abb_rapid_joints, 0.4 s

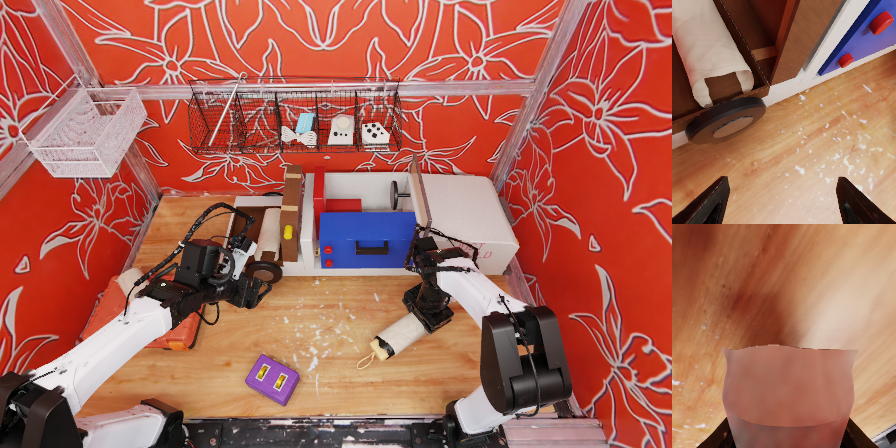R joints 10 89 58 -61 -2 68, 245 -255 64, -3 3 -100, -85 -53 1, 57. L joints -20 71 47 -24 15 0, 306 146 150, 52 -48 -70, -50 -84 20, 75. Camera -127 -54 874, 65 1 -76, 0 -100 -1
T_ROB_R: MoveAbsJ [10.0,88.7,58.5,-61.1,-2.4,68.3], vmax, fine, tool0;
T_ROB_R: g_MoveTo 56.5;
T_ROB_L: MoveAbsJ [-20.2,70.9,47.3,-23.7,15.4,-0.4], vmax, fine, tool0;
T_ROB_L: g_MoveTo 75.2;

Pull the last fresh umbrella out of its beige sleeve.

T_ROB_R: MoveAbsJ [7.4,88.7,58.0,-60.1,-3.1,80.7], vmax, fine, tool0;
T_ROB_R: g_MoveTo 16.6;
T_ROB_L: MoveAbsJ [-27.7,74.0,42.1,-10.8,20.5,4.5], vmax, fine, tool0;
